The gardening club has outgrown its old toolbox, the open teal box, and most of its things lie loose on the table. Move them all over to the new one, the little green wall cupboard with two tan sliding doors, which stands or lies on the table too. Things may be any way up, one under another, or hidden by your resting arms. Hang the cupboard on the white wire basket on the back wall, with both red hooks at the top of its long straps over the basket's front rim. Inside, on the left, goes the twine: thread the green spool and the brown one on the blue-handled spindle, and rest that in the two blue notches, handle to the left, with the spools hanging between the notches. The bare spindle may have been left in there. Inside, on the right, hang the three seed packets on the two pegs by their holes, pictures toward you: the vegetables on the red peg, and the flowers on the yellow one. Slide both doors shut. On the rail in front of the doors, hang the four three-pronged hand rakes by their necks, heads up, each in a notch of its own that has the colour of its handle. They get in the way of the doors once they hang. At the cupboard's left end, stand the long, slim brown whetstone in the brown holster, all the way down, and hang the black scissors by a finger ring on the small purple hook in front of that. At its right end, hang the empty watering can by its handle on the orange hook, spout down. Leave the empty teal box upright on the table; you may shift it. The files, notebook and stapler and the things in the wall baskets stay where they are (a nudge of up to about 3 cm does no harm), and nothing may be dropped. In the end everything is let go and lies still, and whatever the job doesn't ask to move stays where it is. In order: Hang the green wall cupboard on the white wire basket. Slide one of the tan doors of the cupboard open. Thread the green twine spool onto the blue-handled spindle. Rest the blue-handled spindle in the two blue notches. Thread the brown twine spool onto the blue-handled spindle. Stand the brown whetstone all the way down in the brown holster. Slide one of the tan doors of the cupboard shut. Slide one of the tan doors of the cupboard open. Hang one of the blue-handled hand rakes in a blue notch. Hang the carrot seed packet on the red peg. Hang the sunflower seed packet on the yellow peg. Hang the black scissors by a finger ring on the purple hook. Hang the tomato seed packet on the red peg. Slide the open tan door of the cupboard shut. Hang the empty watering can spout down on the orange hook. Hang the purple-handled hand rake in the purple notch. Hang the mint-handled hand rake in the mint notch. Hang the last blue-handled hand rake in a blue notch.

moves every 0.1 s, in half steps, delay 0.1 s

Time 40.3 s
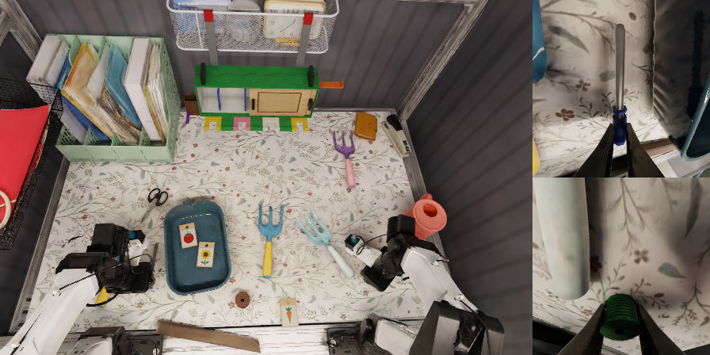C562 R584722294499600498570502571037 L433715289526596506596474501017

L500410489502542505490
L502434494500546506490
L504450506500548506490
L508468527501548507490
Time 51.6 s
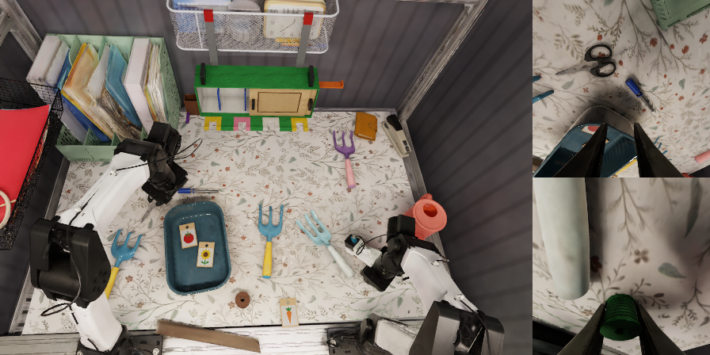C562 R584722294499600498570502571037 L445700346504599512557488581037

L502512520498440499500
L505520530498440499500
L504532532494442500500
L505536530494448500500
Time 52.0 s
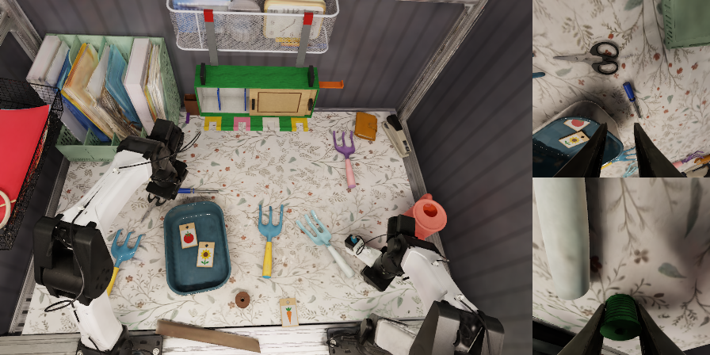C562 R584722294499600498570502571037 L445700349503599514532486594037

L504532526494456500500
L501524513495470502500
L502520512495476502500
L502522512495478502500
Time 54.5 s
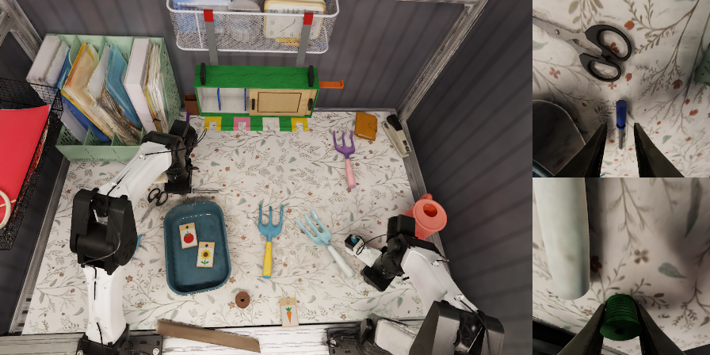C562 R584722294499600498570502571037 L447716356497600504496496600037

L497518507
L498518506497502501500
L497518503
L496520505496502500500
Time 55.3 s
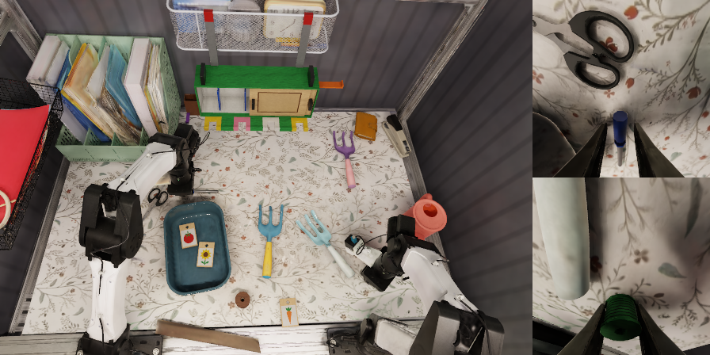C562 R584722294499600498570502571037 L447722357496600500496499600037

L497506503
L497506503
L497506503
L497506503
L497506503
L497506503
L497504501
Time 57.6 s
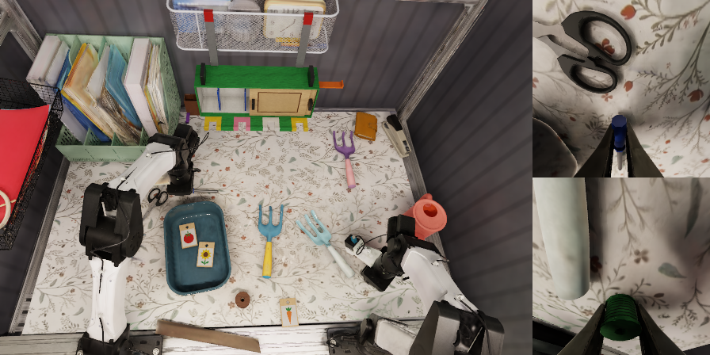C562 R584722294499600498570502571037 L446723357496600500497500600016

L500498500500500500486
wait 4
R497472501 L503476499
R496444500501500503490 L503454499
R468416515512500514490 L516434498509506495490
R442402526522502524490 L528424496519512491490
R419414523525502534490 L535422493525518487490
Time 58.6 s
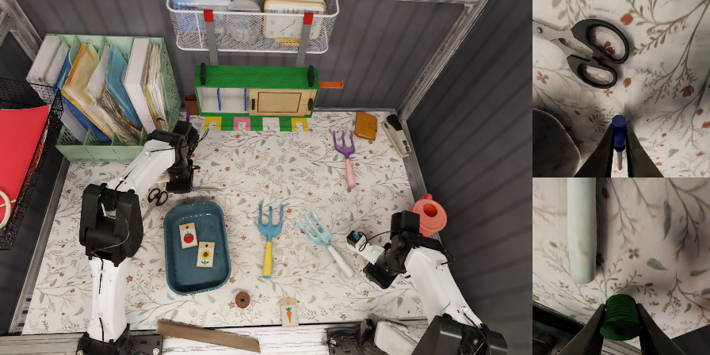C562 R583715296498600503570499572037 L446720357496600500497500600016

R410428519522504540490 L542414498534520482490
R420446516517504537490 L544422510536520482490
R418452525521504539490 L545430512536520480490
R414452534524506540490 L548434516539522479490
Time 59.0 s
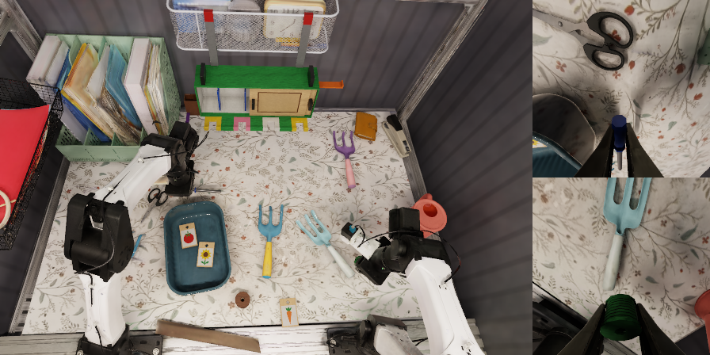C562 R572705299484598514569501573037 L450712353502600508505492600016

R428456533524506536490 L541442515536520482490
R423458539528506538490 L545434517539520479490
R419462544531506541490 L549430518542522478490
R427472539527504535490 L543436516538518481490
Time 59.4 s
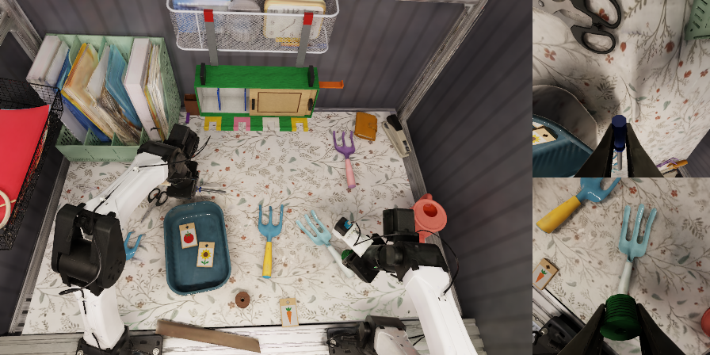C562 R562700302470592524569504572037 L455708352510598517513482598016

R425472540530504538490 L547434517541520480490
R420466547531506541490 L551434519544522477490
R430468543528504536490 L542440518539520479490
R426460547531504539490 L546436519542520478490
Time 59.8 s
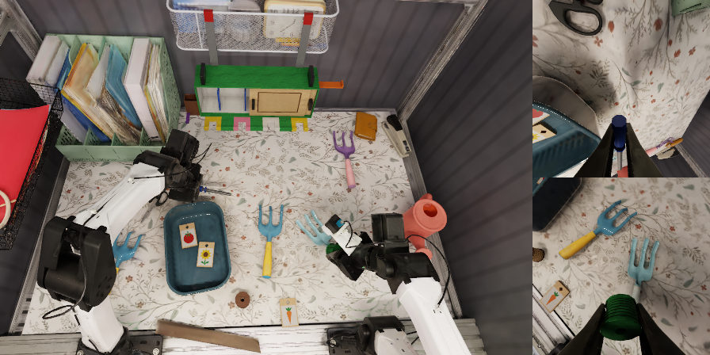C562 R551698305457583534568506573037 L460704351518595526519470594016

R420456551535506541490 L552432522544522477490
R430460544532504537490 L547438517541520480490
R425452549535504541490 L551436519544522477490
R422444558539506542490 L552434520547522476490
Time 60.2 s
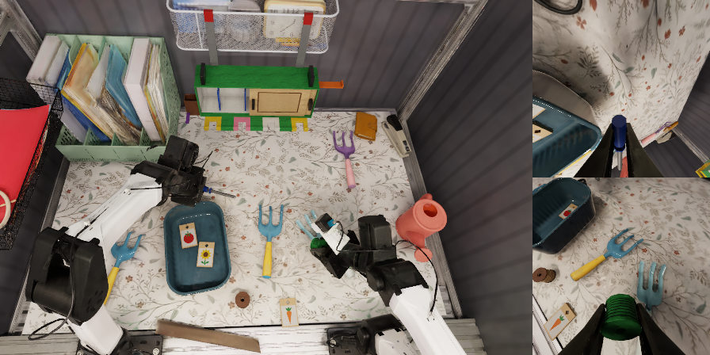C562 R541697309446572543568508573037 L464701350526590534524460588016

R430448549534504538490 L546438519542520478490
R428442553538506540490 L551434519545522475490
R427438561541508543490 L554430520549522475490
R437442552537508537490 L547436517544520477490
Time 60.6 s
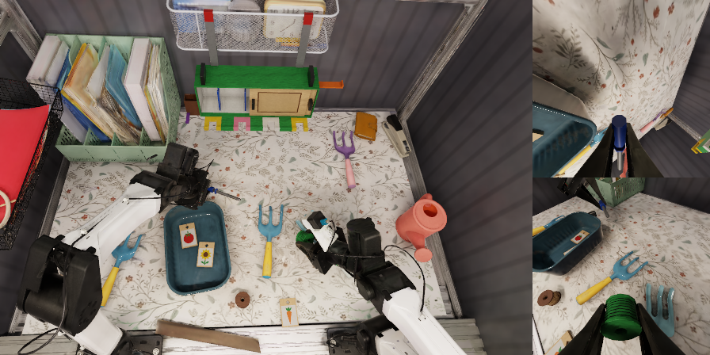C562 R531695312436558550566510574037 L468700349536584541528449581016

R435434557540510540490 L553430518547522476490
R429420561546512545490 L556426521550524473490
R439428553542510539490 L547430517547520476490
R444426552540510538490 L545428517544518477490
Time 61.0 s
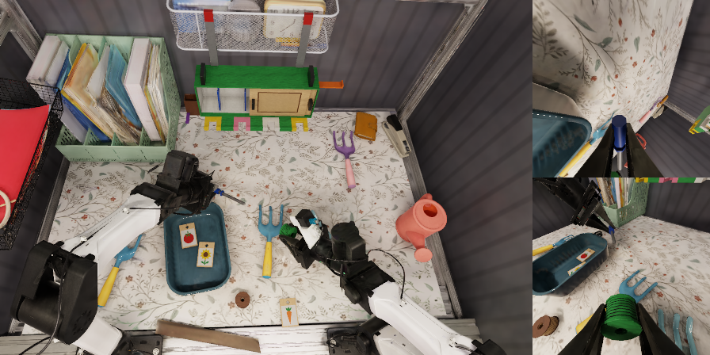C562 R520695317429545555565511575037 L473700348545577545531439573016

R450414553542510539490 L540426519542516478490
R449420550540510538490 L538426518541514480490
R459424541536508534490 L534428516538514481490
R469426539531508530490 L531432515536512482490
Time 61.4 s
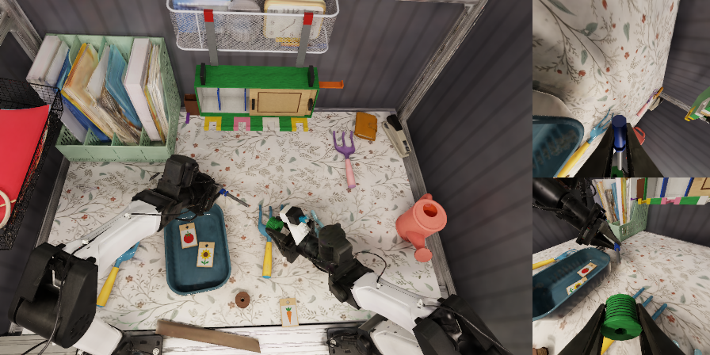C562 R511693321426531559565511575037 L476699349551571549531432566016

R474428537527508524490 L526432515533510483490
R477436534522506520490 L523434512530508484490
R477440534521506517490 L523434512530508486490
R481446531519506517490 L521434511529508488490
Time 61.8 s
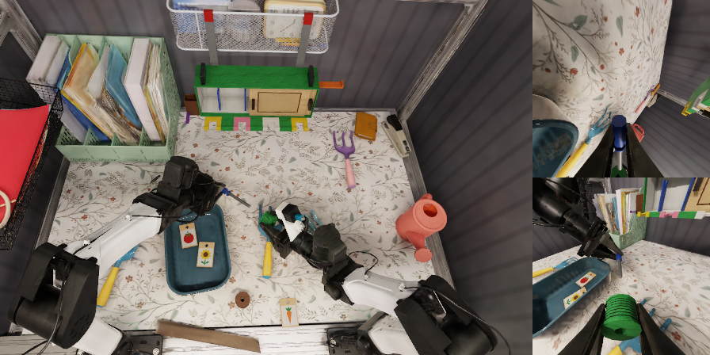C562 R508691324425524562565510575037 L478698349554568550531429563016

R480452528515504515490 L521436511529508488490
R480452528515504515490 L520436510527508487490
R483452525515504515490 L520438510527506487490
R487452521514504512490 L518438510527506487490
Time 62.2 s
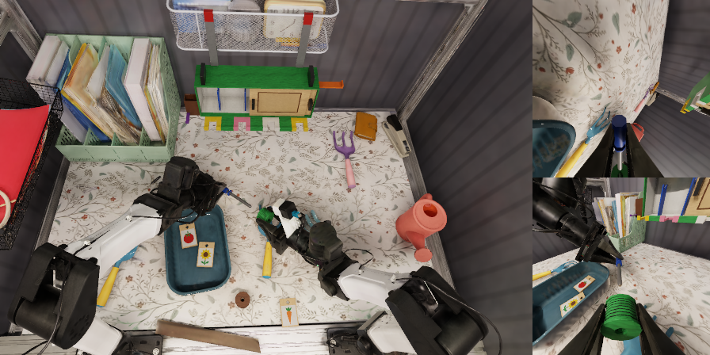C562 R506690327425522562565510575037 L479698349555566551531427562016

R491456516514504512490 L518440510524506488490
R493454517512504512490 L516438509524506488490
R494456515512504512490 L517438511524506488490
R494456515512504512490 L515444511524504490490
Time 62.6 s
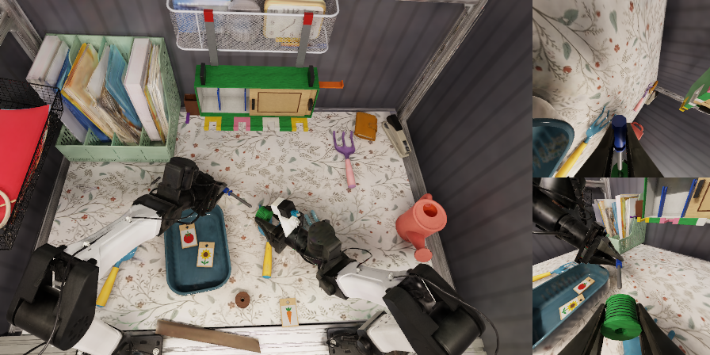C562 R505690327425521562565510575037 L479697349556565551531427561016

R495462513511504511490 L512460512518504492490
R497472507510502508490 L507480509510502496490
R498484504505502504490 L501494507
R499494502
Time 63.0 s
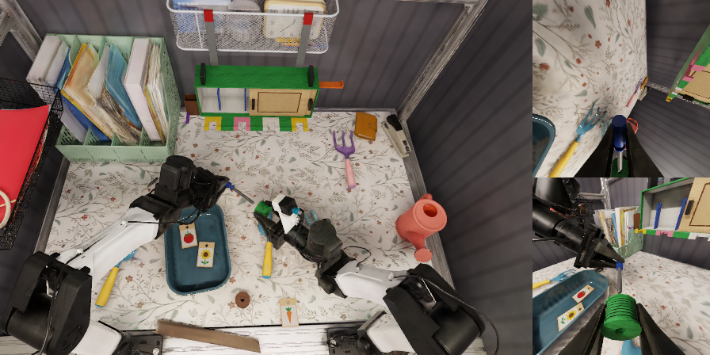C562 R504685329425515565566509574037 L481690350560558556529420552016

hold
L497504501
L498506499
L498506499
L498506499
L498504499
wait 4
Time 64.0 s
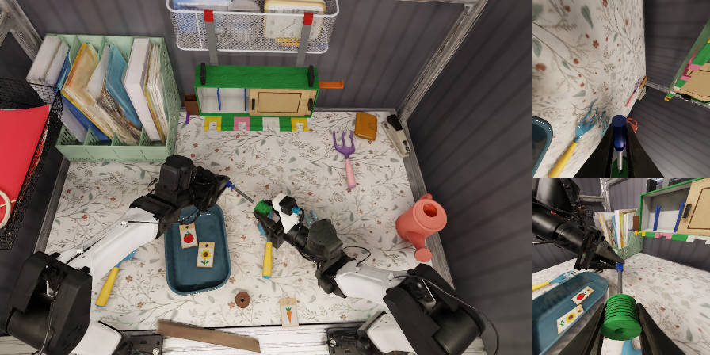C562 R504684329425514565566509574037 L481690350560557556529419551016

hold
hold
hold
hold
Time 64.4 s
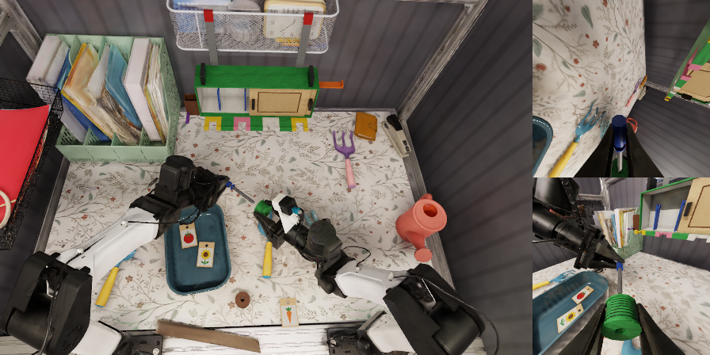C562 R504685329425515565566509574037 L481690350560557556529419551016

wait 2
R497500503
R491500507
R488502508
R485508509500498500490
R487512510
R491510507
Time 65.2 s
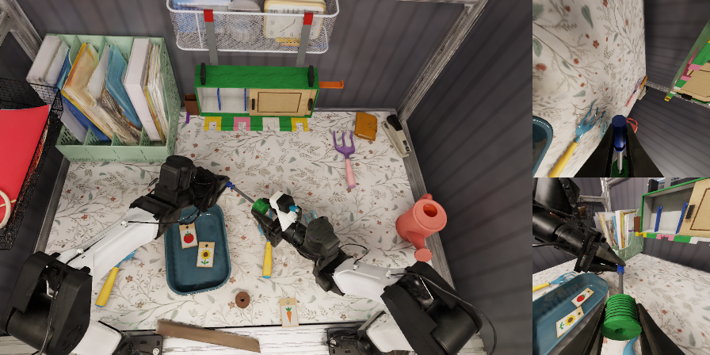C562 R503684330425514565566509575037 L481690350560557556529419551016

R494504504
R497502501
hold
hold
R497504501
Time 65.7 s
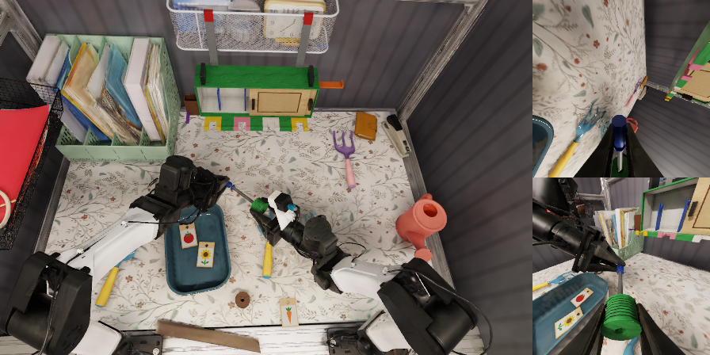C562 R502685331425515564566509575037 L481690350560557556529419552016

hold
hold
hold
hold
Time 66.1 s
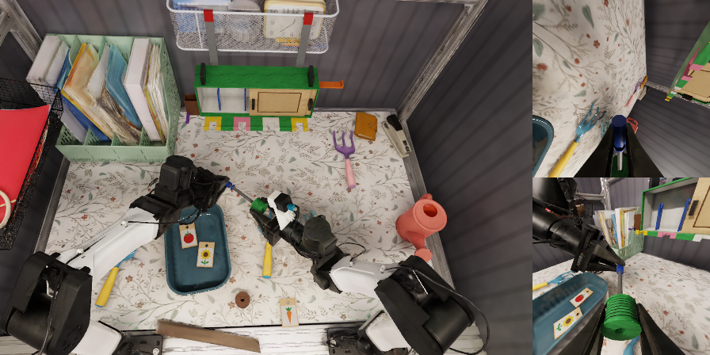C562 R502685331425514565566509575037 L481690350560557556529419552016

hold
hold
L504500500
L508500497
L511500494500502500490
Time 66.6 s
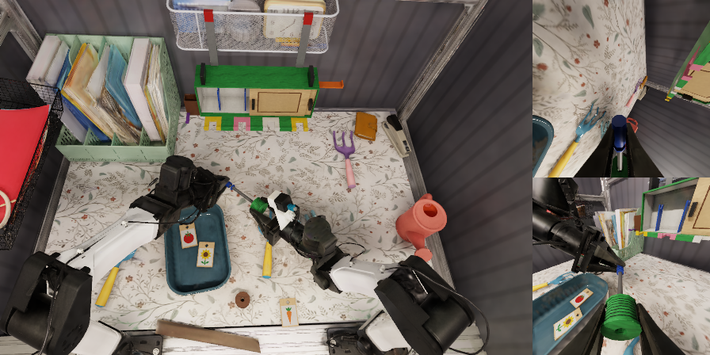C562 R502685331425514565566509575037 L481690350560557556529419552016

L514500493
L515500491500504500490
L514500493500504500490
L514500493
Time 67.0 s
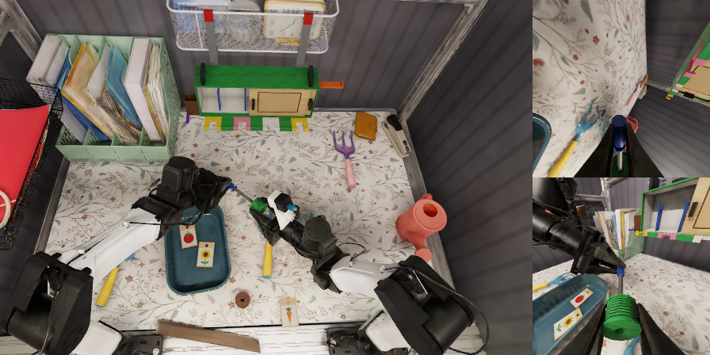C562 R502685331425514565566509575037 L483690349561557555529420552016

L515500491500506500490
L514500493
L510500496
L509500495
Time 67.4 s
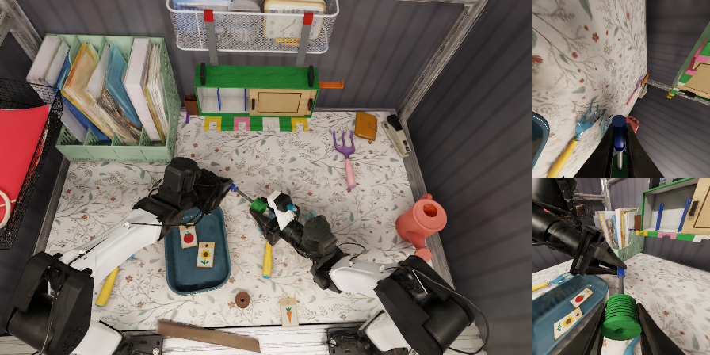C562 R502685331425514564566509575037 L484690349561558555530420552016

L509500495
L508500497
L508500497
L508500497
L505500498
L505500498
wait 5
R495498507500502500490
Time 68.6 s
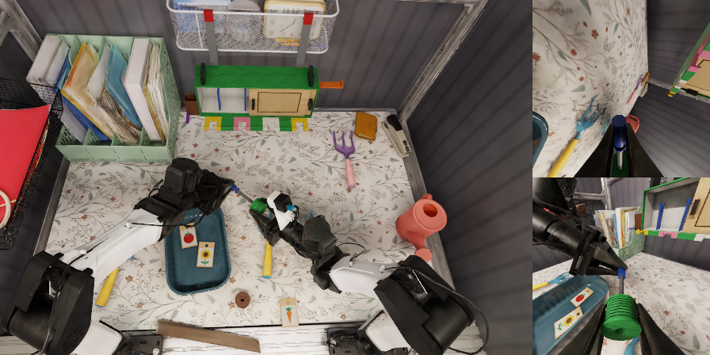C562 R501686331425515564566509575037 L485690348562558554530420551016

R489500511500506500490
R478502521500506500490
R472502530500506500490
R469502533 L498498506
R472500530 L498496506
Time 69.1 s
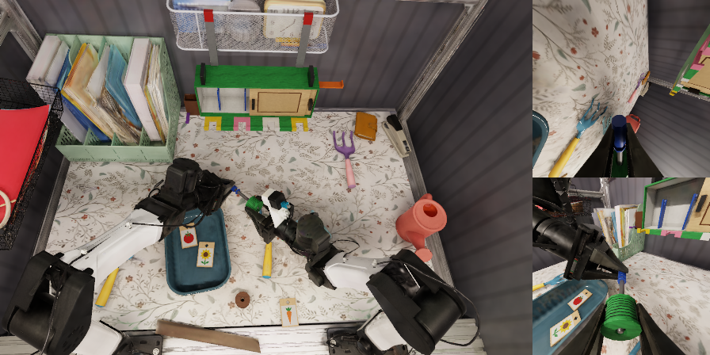C562 R498687333425516565566509574037 L485690348562558553531420551016

R478500528 L498496504
R486498518 L497496503
R488498514 L497496503
R488498514 L497498503
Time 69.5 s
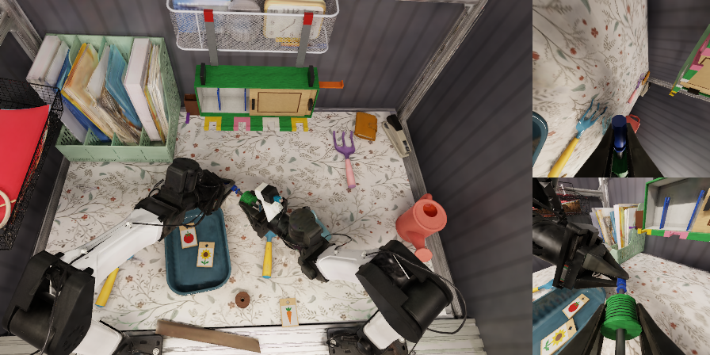C562 R495687337426515565567509574037 L485690348562558553531420551016

R487498516 L497498503
R484498517
R485498515
R488498514
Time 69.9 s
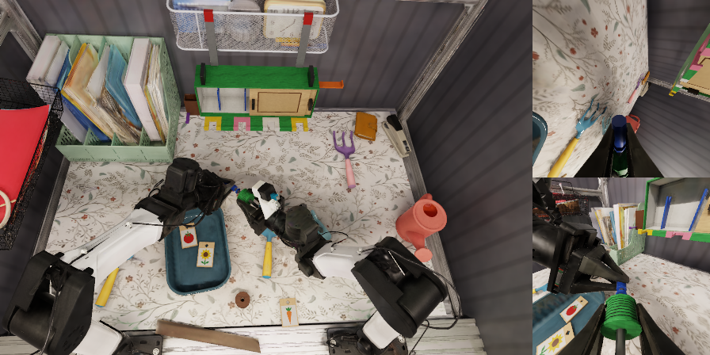C562 R493687338426515565567509574037 L485690348562558553531420551016

R494498510
R495498507
R498498506
R498498506
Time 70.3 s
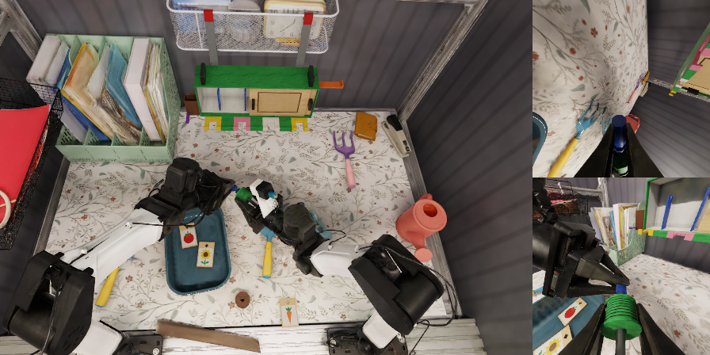C562 R492688339426515565567509574037 L485690348562558553531420551016

R498498506
R498498504
R499498502
R501498503
hold
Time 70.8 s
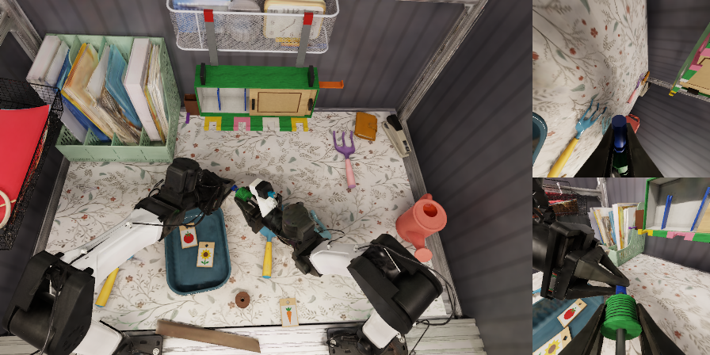C562 R491688340426515566567509573037 L485690348562558553531420551016

hold
R502498501501502503520
R502498501501502503520
R502498501502502501518
R501504498
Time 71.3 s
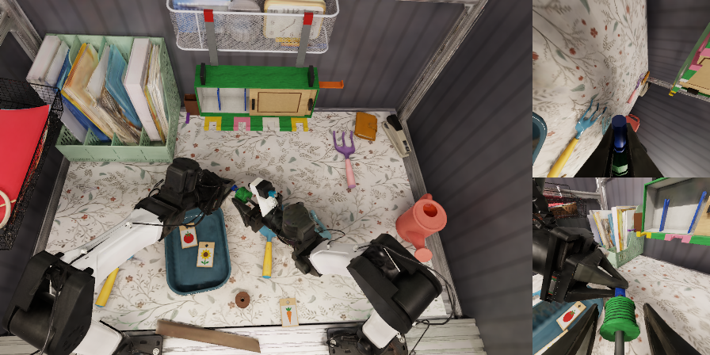C562 R492686340427513567568509573055 L485690348562558553531420551016

R522506479
R544502462
R562498444
R572484437
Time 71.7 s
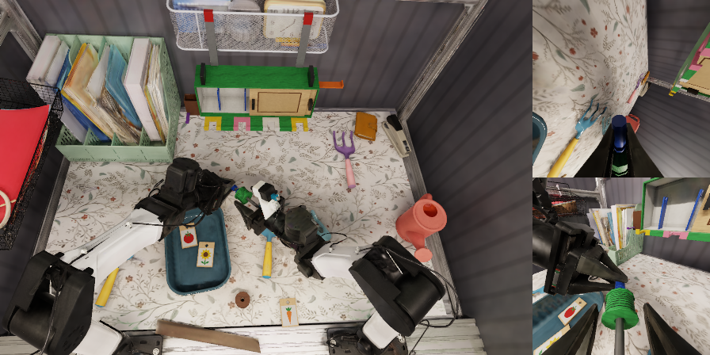C562 R495688337427515567569510572055 L485690348562558553531420551016

R571480439
R568488435
R537512431486494486500
R507532425472492473500
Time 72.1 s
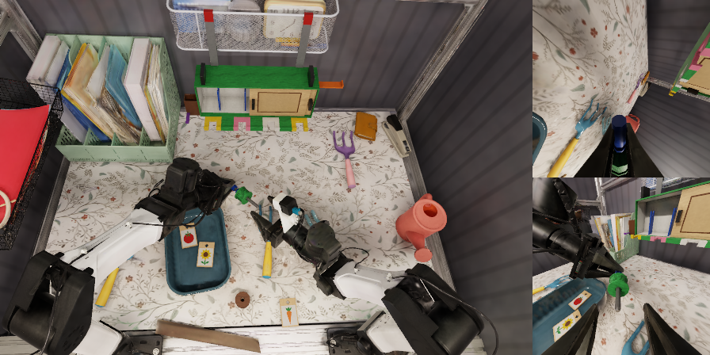C562 R505682329428512569570509571055 L485690348562558553531420551016

R490550424461494464500 L478484512500492500490
R488570426455496457500 L453470524500486500490
R501570451460502462500 L451466525500486500490
R507572451460504460500 L442448530503484499490
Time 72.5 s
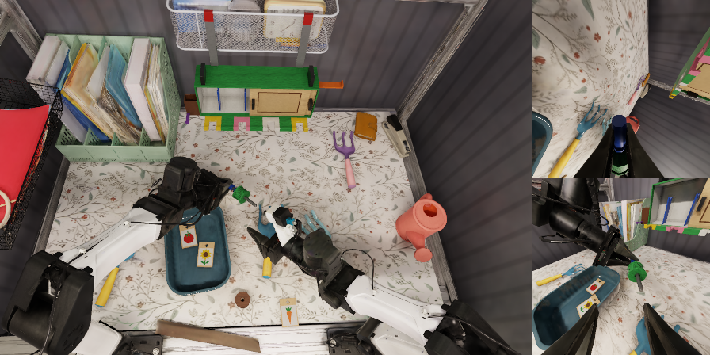C562 R502682318426526562566510574055 L482691349560559554530421553016

R510570446459504457500 L443432533505484498490
R507552451467502465500 L454436526505488498490
R508546449467502465500 L449436529503486497490
R512550444465504464500 L445440527503484499490
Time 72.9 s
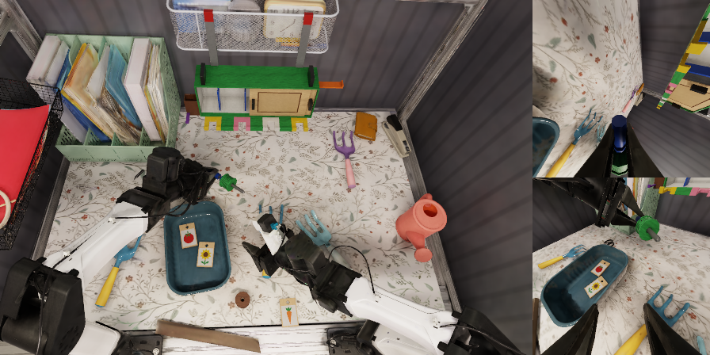C562 R499689311432547556568511573055 L473685354555558560525420554016

R512542451470504468500 L455450520501488498490
R512546446467504465500 L472458510503492499490
R513556443463504459500 L491468501
R510560428458502454500 L497476497
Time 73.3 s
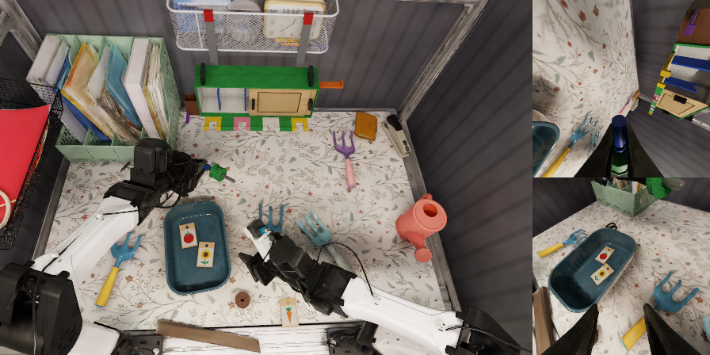C562 R497692304439562549569512571055 L467681358551558563522420556016

R513560423457502452500 L498476499
R518560421455502451500 L498474499
R521560422454504448500 L500474500
R528548442467504460500 L499474502
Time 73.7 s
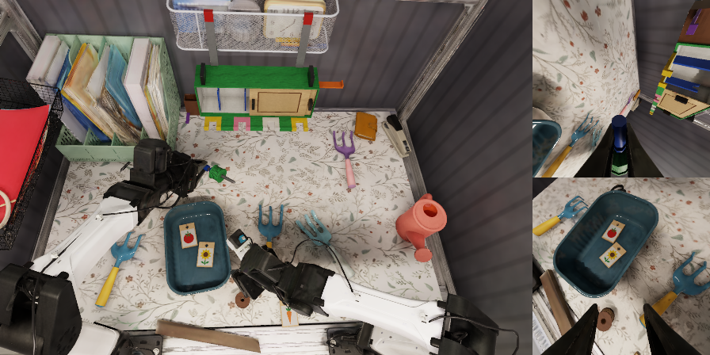C562 R493697294451580534570513570055 L466681357551559563522421557016

R530542443468504463500 L501480503
R531538441469502465500 L499490502
R523532440468500467500
R524526452474500474500
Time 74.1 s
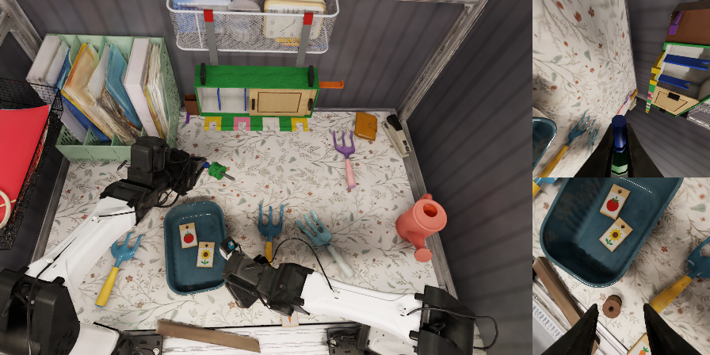C562 R493701288462589526573511568055 L467677357552557564522419555016

R527524457476500475500
R527522461478500476500
R521520461479498478500
R523520460481498479500
